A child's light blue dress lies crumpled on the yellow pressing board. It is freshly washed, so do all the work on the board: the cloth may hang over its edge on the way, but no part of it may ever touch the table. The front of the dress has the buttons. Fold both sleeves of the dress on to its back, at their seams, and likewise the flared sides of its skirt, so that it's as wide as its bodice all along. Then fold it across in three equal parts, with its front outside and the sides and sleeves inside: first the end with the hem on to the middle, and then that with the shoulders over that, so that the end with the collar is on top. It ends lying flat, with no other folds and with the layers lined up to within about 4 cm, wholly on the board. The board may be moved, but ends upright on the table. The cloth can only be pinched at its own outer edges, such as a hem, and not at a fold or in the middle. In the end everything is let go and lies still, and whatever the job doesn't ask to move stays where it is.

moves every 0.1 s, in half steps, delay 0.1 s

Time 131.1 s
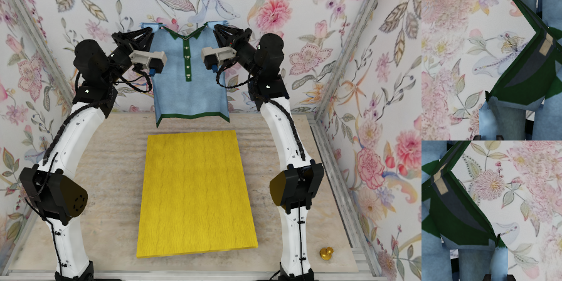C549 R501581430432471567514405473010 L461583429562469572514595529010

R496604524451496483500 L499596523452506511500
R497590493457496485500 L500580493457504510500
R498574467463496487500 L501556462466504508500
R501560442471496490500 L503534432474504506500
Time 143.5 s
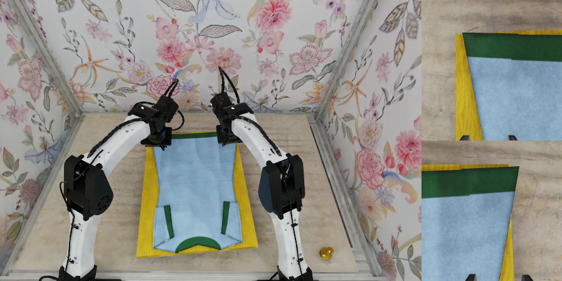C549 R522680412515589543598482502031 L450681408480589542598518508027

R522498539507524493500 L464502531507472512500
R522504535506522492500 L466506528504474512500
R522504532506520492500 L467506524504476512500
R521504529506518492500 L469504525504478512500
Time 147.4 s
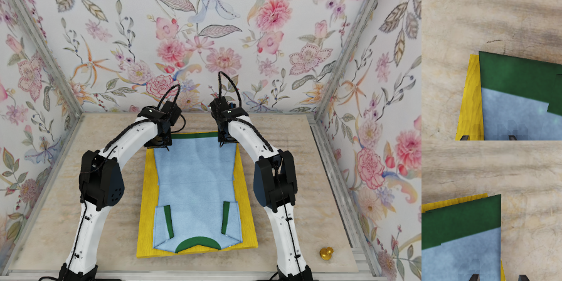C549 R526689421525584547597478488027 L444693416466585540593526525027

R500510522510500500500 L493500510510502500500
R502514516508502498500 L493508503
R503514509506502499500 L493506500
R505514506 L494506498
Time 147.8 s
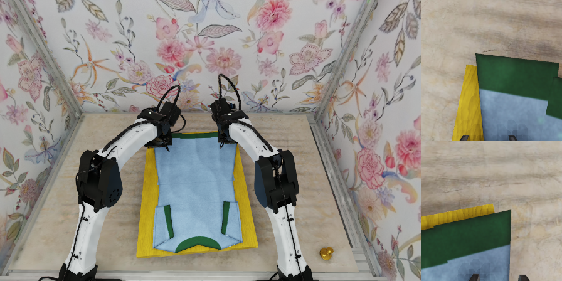C549 R525691423524583551597480488027 L444693418467583544594524526027

R505506506502502497495 L492506497497502501495
R505502506502502497495 L492506494497502501495
R507504504502502497494 L492506494497500501494
R507504504502502497494 L492506494497500501494
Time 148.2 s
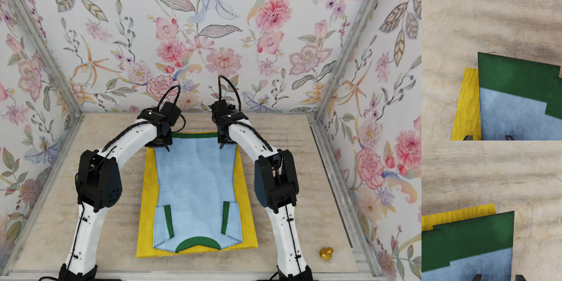C549 R525691423524582551597480488022 L445693419467583545594523526022

R505504503502502497494 L492506494497500501494
R503504502501502498494 L493504493497500501494
R503506499498500499494 L495504494497500501494
R501506498498500499495 L497504493497500501494
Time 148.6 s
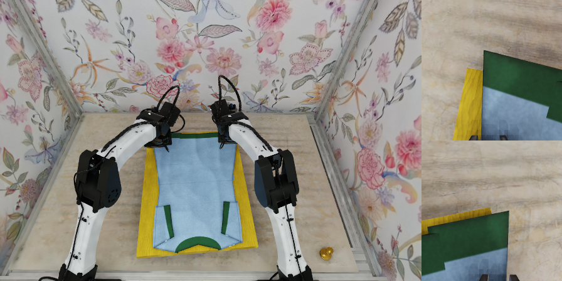C549 R526691424525581552597479487014 L444693419467583545594523526014

R500506500498500499495 L499504494497502501495
R500506500500500500495 L499504494497502501495
R498506499500500500495 L501502496497502501495
R498506499498500499507 L501502496497500501495
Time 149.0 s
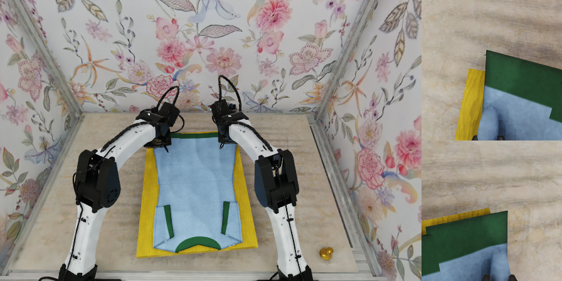C549 R526691424525581552597479487012 L444694419467583546594523526012

R495488497507498500500 L504488493504502501507
R492472494514496500500 L507474493511504502500
R492460490519494504500 L510462490518506502500
R488446492522492507500 L516448494524508504500
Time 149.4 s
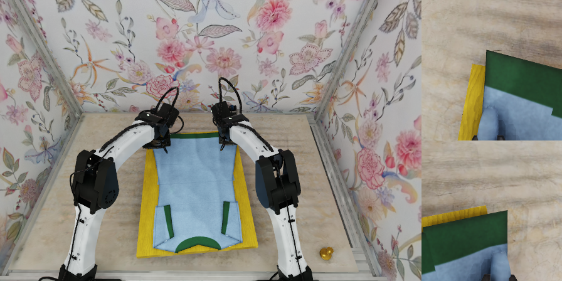C549 R527692422526580554597478486012 L443694417467583546594524525012

R479436495528488516500 L523436499529510503500
R473432496529484525500 L530424506535512502500
R468436493528480534500 L531412511538512501500
R465438498526478540500 L530402516542514499500
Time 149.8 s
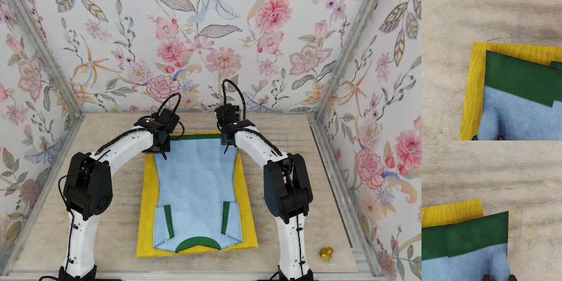C549 R527686419520576562598484488012 L444692412468581549595526520012

R466452504522482532500 L526412522537508499500
R473466511516486523500 L518426524530504499500
R477478513510490514500 L514440529526500498500
R480488508505492511500 L509448526523498499500
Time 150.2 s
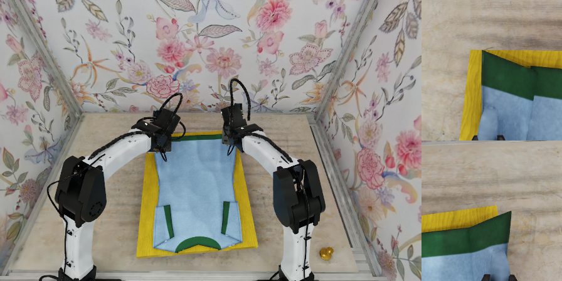C549 R525680418507572569600497493012 L446687411471577557596525516012

R485490504504494508500 L510450524523498499500
R488490504503494507500 L510450524523498499500
R491490503503496507500 L510454521519498496500
R494492501 L507460514515498496500
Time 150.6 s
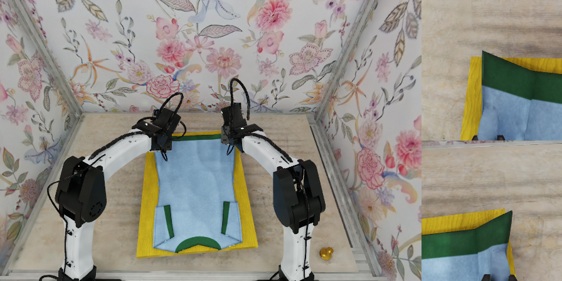C549 R523680419504571570600499496012 L447685413470575560595525517012

R497492501 L505466511512500496500
R500492500 L503478507507500497500
R501494498 L502490504
R503498499
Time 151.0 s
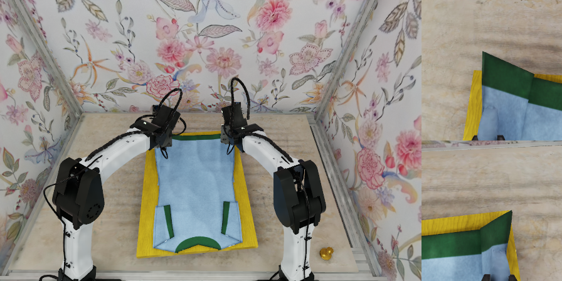C549 R522679419501571571600501497012 L448680414471571564596522519012

L501508498
L499512497
L499512497
L499510497
L499512497
L499510497
L499510497
L499510497
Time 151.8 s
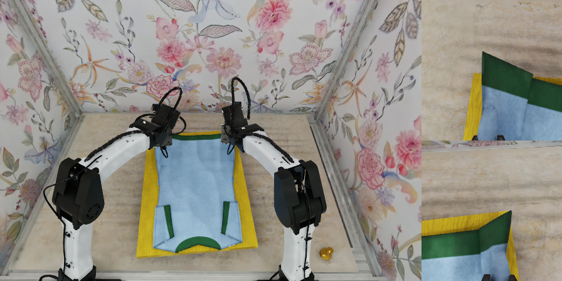C549 R523678419501571571600501497012 L448679415471571565596522519012

L501510498
L501508498
L501508498
L510506500500504507500
L517502500503508514500
L526504501503514521500
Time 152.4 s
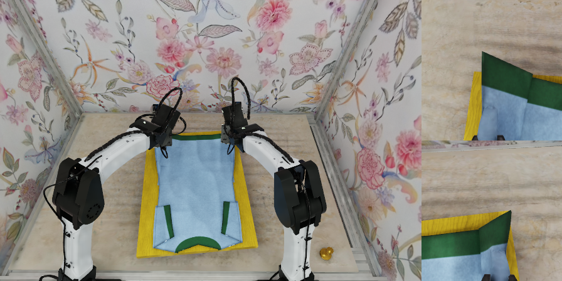C549 R523678419501571571600501497012 L448679414471571564596523518012

L528506505504516527500
L529514507503518531500
L528518509504520534500
L527520511501518534500
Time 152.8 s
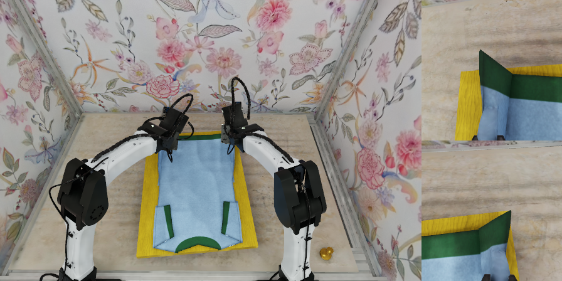C549 R523678419501571571600501497012 L454680413470568567594533508012

L525522510499518533500
L519524511496514531500
L518518512496514527500
L510512510496508519514
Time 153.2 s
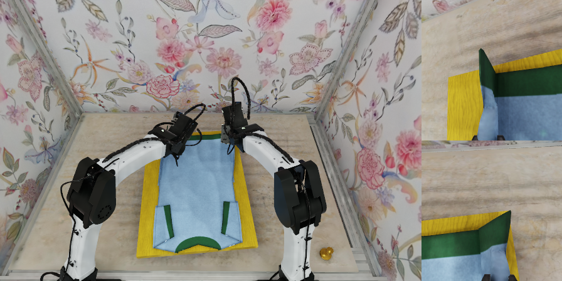C549 R523678419501571571600501497012 L459684414467565569588547498012

L502508504500504514512
L498502503502500508507
L495500504503498507500
L495500504
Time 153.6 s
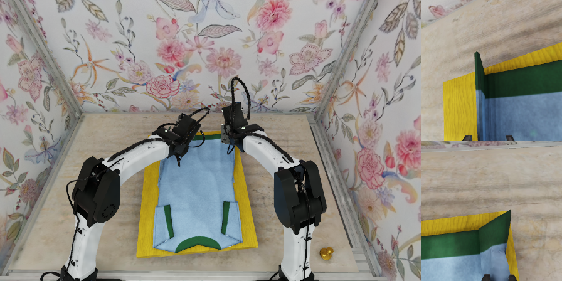C549 R523678419501571571600501497012 L460685414467564569585551493023

L498500503
L517508504
L538512504
L538498501500500500514
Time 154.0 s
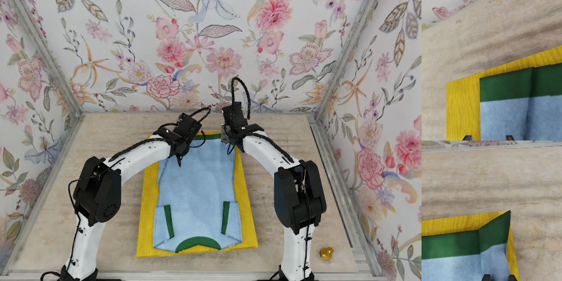C549 R523678419501571571600501497012 L461685415465563570584553494023

L527478496498502499514
R493498500501498484500 L506464499498512496514
R486496500504498469500 L497460505497522493507
R481494499506496456500 L492464509493536488509
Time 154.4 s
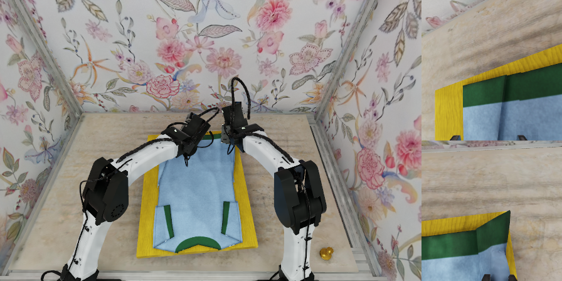C549 R523678419504570571600499496012 L467685415467563571583554490041

R471494500505494450500 L491454513495546482506
R472502503505492450500 L498446518497552479500
R477508501504490452500 L508446520501556477500
R477518501502486458500 L519460518500560478500
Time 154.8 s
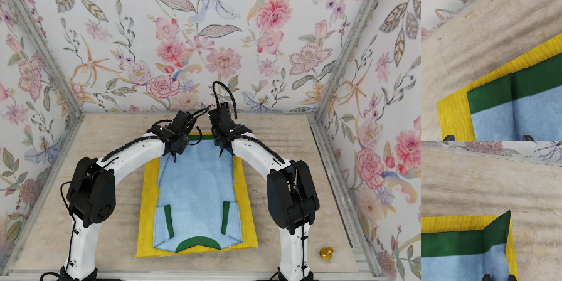C549 R518677418515565574598478500012 L463683416482568571582551472048

R473520504503482461500 L521472515499562477500
R469526506499482466500 L520476513499562477500
R471536504496482466500 L519474511499564477500
R472540503493484468500 L519468511501564477500
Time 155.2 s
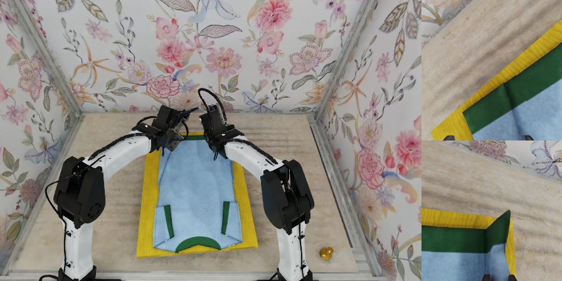C549 R514677418519561577592461508012 L463683419504572569575543450048

R474538502493486471500 L522462507501564477500
R481526504495490479514 L524464504501564477496
R487516505496494488513 L524464504502566475500
R471514504500498493508 L525466505501566474494
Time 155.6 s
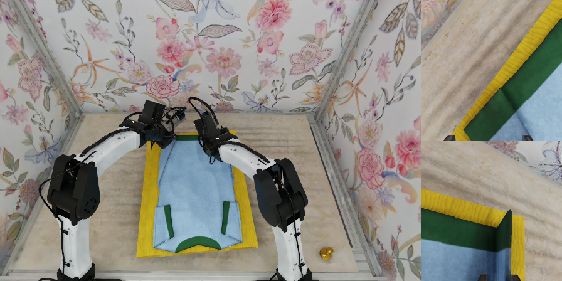C549 R511682417521561576586451516020 L462683421526573563563536431046

R452516503 L524478504497566476494
R450502502499498497514 L523498499493566478494
R460486499498498499514 L520512492489568480494
R483472503496488502514 L519512486489568480494
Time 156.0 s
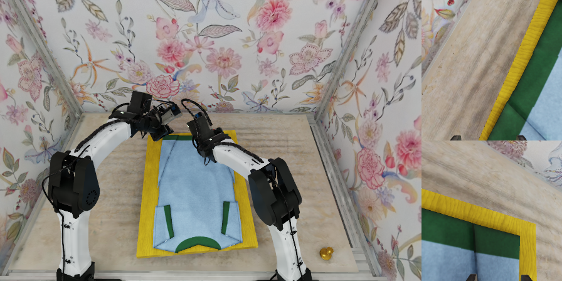C549 R506682418521560577584449517034 L462680425547570553545532417038

R494470508495478504507 L517506485489566478494
R496474509491462506510 L515502481489566478494
R498464511493452510507 L514502476487566477494
R492462512494446513500 L513502467486550481494
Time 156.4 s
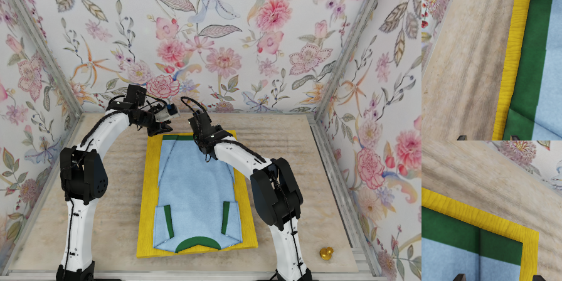C549 R505680419513563576582450527049 L463681428563569536522529407029

R482468512495442514500 L510504456484534484494
R473480511494438515500 L510502449483520486500
R471492507494436515500 L512490465488514485500
R472494505494436515500 L511486476493510486500
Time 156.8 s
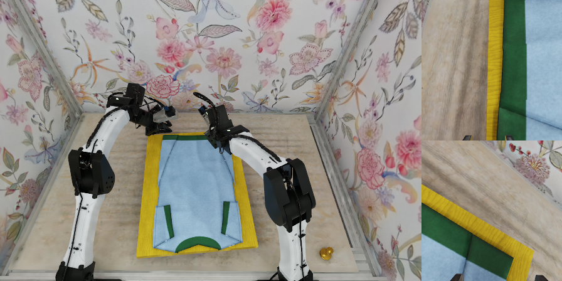C549 R507677421492566575577456547050 L463684426568569524509525404023

R472490505496434517500 L512484479493508486500
R469488503496434517500 L510484485496506488500
R468486505496434517500 L506486492497504491500
R467490506495434518495 L502488494497502493500
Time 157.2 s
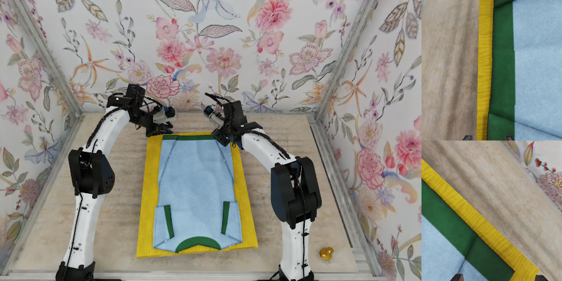C549 R508677423470568567564462567050 L464683424572567520506522403023

R468504505492432516495 L499492497
R471524497485432514494 L499492502
R473532489484432513494 L501494503
R474532485483434515494 L501494503
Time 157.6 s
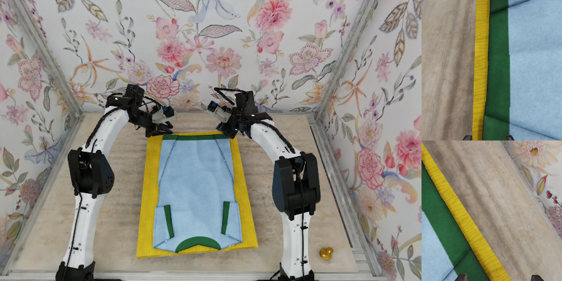C549 R508675427449565557546465581043 L464682423574565518506521402023

R475528480483434515494 L501496503
R476526479482434516494
R479528474482434516494
R480530465481450514494
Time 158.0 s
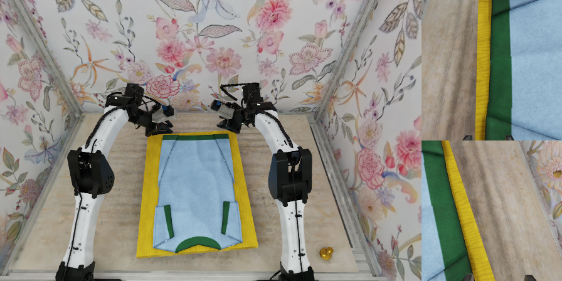C549 R507676431434563540524467591035 L464681423574565519506522403023

R484530453478466511494 L500504500
R483528447477478509494
R483514462482484509494
R484510474486488510500
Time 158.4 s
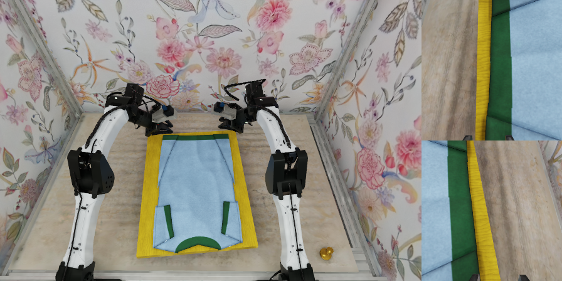C549 R507678429429564528512471595026 L464681423574565519506522403023

R483512479489490509500
R486516481487492508500
R490516486489496505500
R493514493493498503500 L499504502
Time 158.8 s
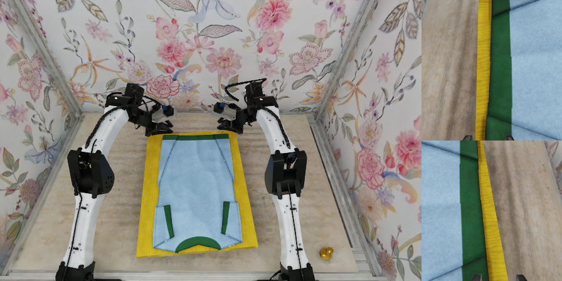C549 R506678427425562523509475596024 L464681423574565519506522403023

R497504498
R497498501
R497498501
hold
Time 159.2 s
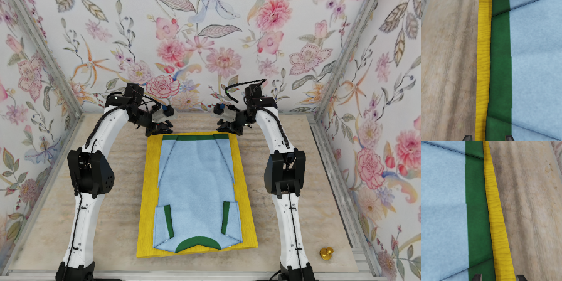C549 R505680426425562521508477597024 L464681423574565519506522403023

hold
R499494502
R501492503 L500506500
R501490503 L500506500
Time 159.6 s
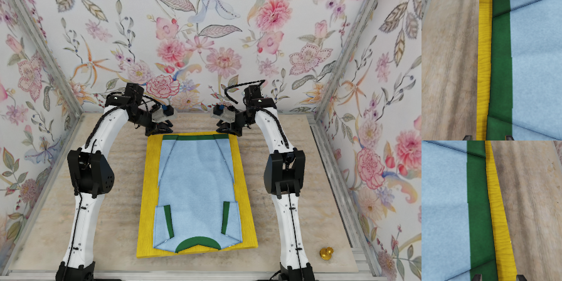C549 R505681426425562520508478597024 L464681423574565519506522403023

R501486503 L500506500
R502486501 L500506500
R502486501 L500506500
R502486501 L500504500
